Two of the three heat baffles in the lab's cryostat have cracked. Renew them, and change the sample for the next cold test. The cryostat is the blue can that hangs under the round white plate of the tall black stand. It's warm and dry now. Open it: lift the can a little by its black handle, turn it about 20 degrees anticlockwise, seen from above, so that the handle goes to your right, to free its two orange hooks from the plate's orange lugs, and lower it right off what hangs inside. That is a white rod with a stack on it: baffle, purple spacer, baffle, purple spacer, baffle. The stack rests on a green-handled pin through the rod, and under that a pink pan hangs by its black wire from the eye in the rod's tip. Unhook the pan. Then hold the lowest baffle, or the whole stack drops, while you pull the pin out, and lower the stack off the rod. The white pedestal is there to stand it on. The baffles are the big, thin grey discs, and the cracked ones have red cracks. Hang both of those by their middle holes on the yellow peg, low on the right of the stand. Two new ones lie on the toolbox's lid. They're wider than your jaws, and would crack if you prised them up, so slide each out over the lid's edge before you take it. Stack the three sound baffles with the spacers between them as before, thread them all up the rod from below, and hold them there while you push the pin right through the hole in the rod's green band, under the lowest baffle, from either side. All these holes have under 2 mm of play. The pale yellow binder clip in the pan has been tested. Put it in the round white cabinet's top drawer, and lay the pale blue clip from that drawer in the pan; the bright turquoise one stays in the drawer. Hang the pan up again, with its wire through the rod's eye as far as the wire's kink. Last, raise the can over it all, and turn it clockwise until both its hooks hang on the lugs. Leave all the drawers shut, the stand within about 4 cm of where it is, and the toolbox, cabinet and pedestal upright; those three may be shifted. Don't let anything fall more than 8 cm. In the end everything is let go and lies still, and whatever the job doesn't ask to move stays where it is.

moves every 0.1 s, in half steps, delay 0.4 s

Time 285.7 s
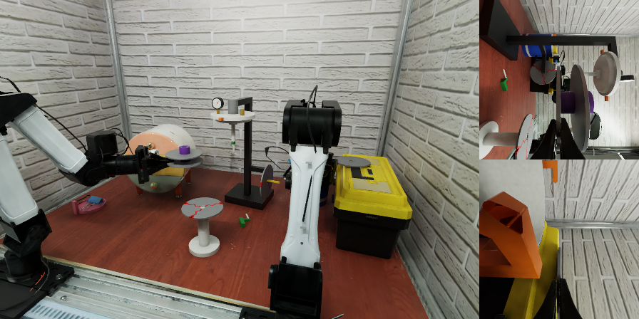C519 R581568447572502569501400501003 L452564432598502520501400502004

R478498469494502500498
R482496471494502500498
R483494473
R482490471
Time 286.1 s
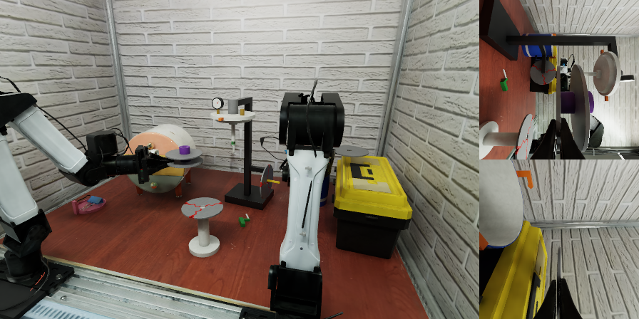C519 R576559443571498571500400497003 L452564432598502520501400502004

R480488472
R483490473
R483492473
R488494476
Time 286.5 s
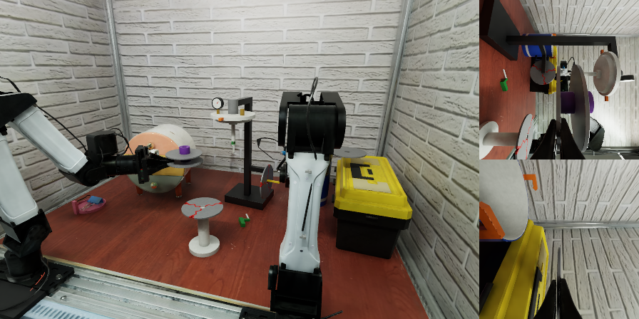C519 R574559441570500571501400499003 L452564432598502520501400502004

R491496480
R496498483
R496500484
R496500484
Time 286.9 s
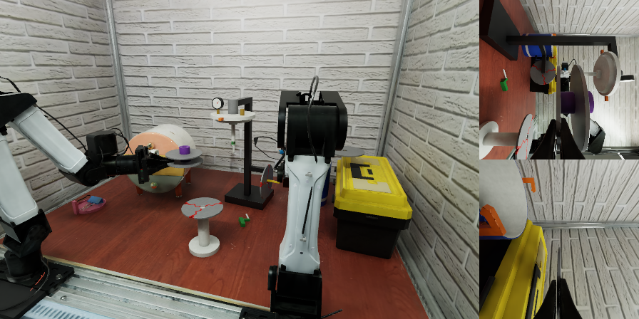C519 R572558439570499572501400498003 L452564432598502520501400502004

R496498484
R497498486
R498498492
hold
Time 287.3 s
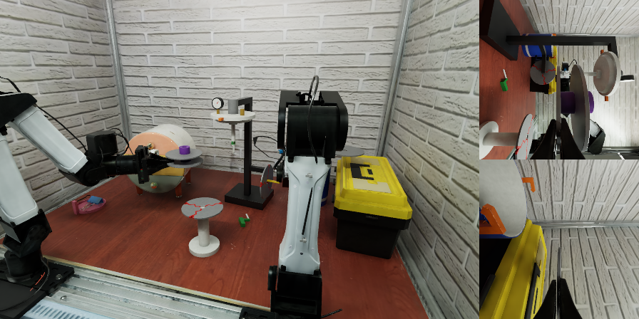C519 R571558438570499571501400498003 L452564432598502520501400502004

hold
hold
hold
hold
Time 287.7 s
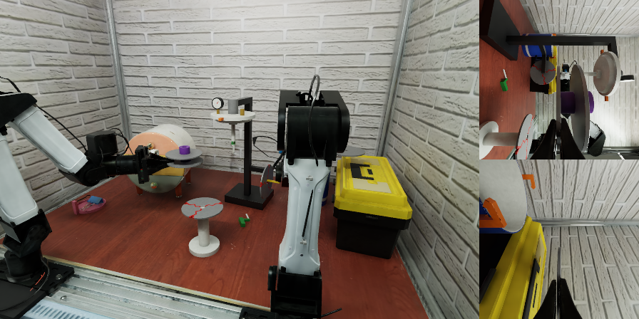C519 R571557437571500571500400499003 L452564432598502520501400502004

R487496491502496501498
R477492483
R462488473500494500498
R455482468
R454484466500496500498
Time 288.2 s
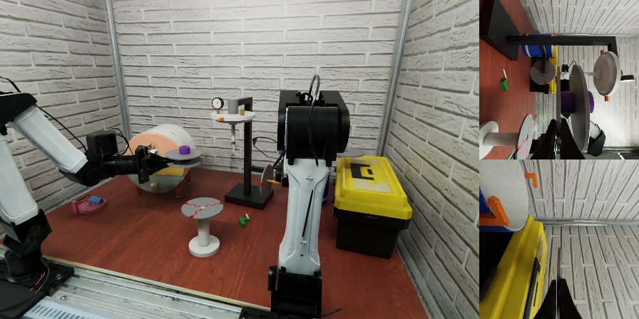C519 R570558436571501570500400501003 L452564432598502520501400502004

R457490468500496500498
R464496472
R466500474496498501498
R462500473496496501498
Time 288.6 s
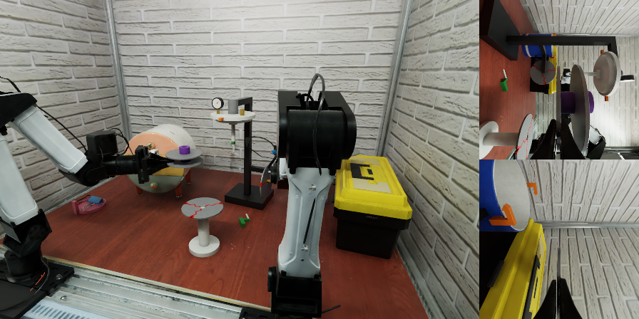C519 R564555432568500573500400500003 L452564432598502520501400502004

R455498470496494501498
R454498473498494500498
R457498476498494500498
R461502477496494499498
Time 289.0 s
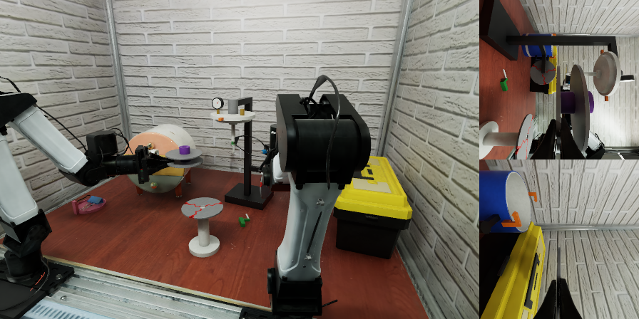C519 R556553428566499575500400499003 L452564432598502520501400502004

R463502476496496499498
R457502476496494499498
R451502477496492499498
R453502479496490499498
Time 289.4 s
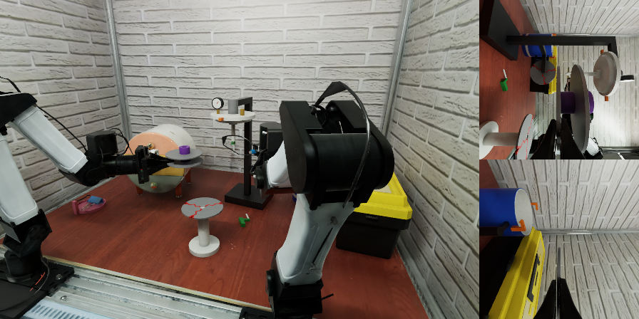C519 R548552423561499579500400498003 L452564432598502520501400502004

R458502482496492499498
R461502483496492499498
R459504484496492499498
R452504483496488499498
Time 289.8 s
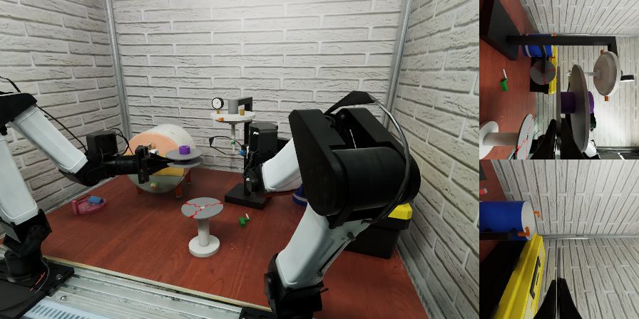C519 R539551420556499583500400498003 L452564432598502520501400502004

R448502482498486499498
R451502486498488499498
R456502489498488499498
R456502491498490499498
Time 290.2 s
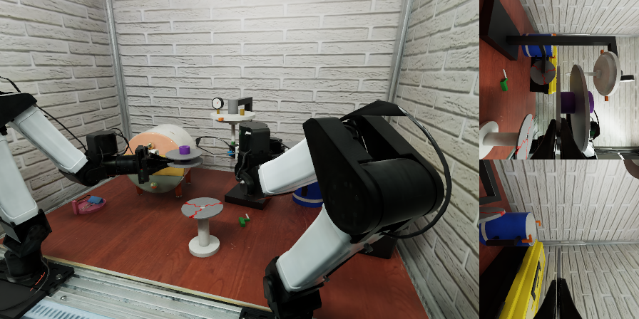C519 R531549417550499587501400498003 L452564432598502520501400502004

R454500489498488499498
R448500489498486499498
R446498489498484499498
R449496493498484500498
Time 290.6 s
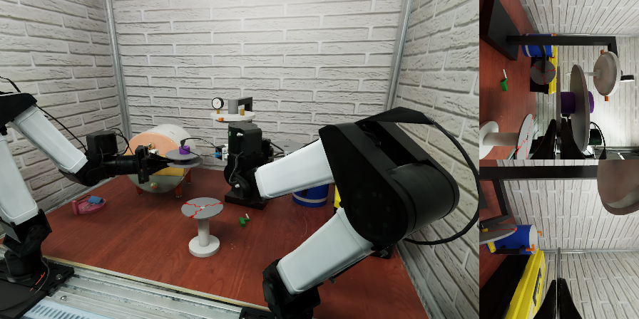C519 R522549414542499591501400498003 L452564432598502520501400502004

R451494494500486500498
R451490496500486500498
R446488497502486501498
R440486501502484501498
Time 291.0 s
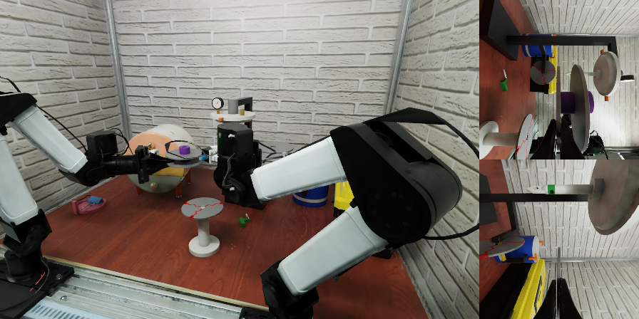C519 R514549413534499594501400498003 L452564432598502520501400502004

R436484502503484503498
R439476505503484505498
R442470507506484507498
R442470509506484509498
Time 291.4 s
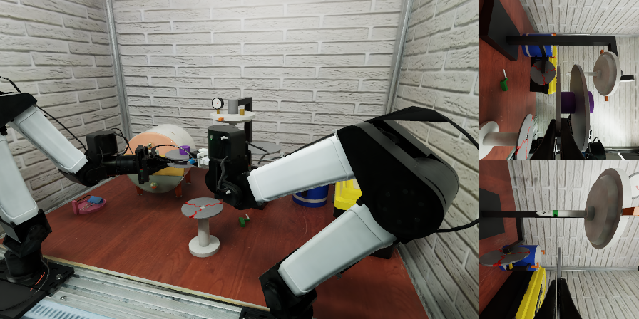C519 R505549411524500597500400500003 L452564432598502520501400502004

R437474510506482507498
R431474513504482507498
R424472517506480507498
R426472519506478509498
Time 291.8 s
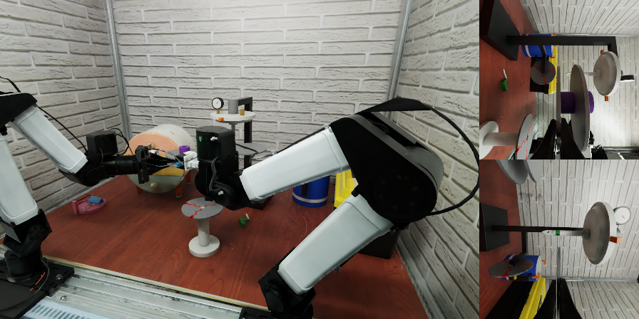C519 R496550410516501599498400501003 L452564432598502520501400502004

R431474520506480509498
R433474521504480509498
R430472524504480509498
R425474530504478509498
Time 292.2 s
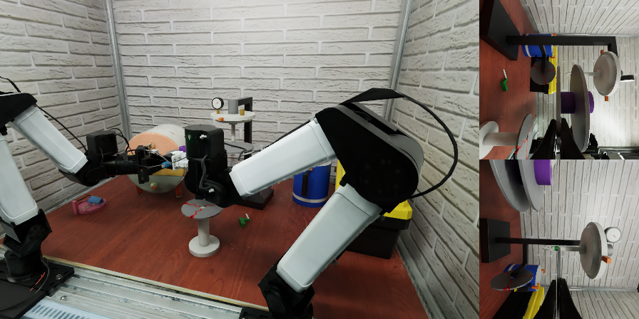C519 R488549411508501600498400501003 L452564432598502520501400502004

R422478532504478509498
R425480531504478509498
R433480529504480509498
R436478531505480511498
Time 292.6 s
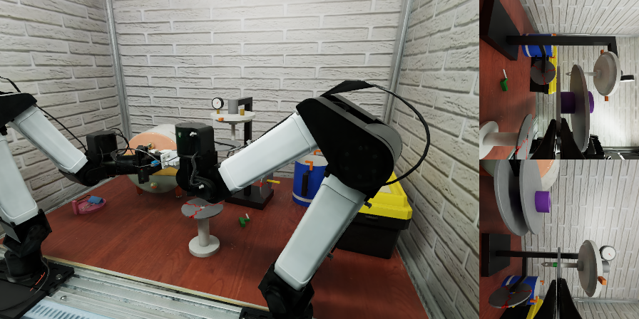C519 R480548414501501600498400501003 L452564432598502520501400502004

R433476536505482511498
R429478539505480511498
R432478540505482511498
R445480535505484511498
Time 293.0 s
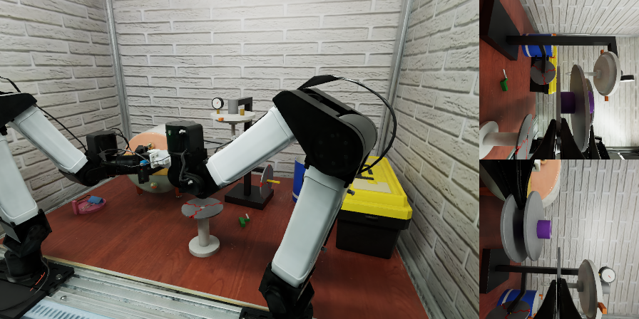C519 R471549417493502600497400501003 L452564432598502520501400502004

R453480533505488511497
R458482531505490511497
R462482530505492511497
R473490523505494511497
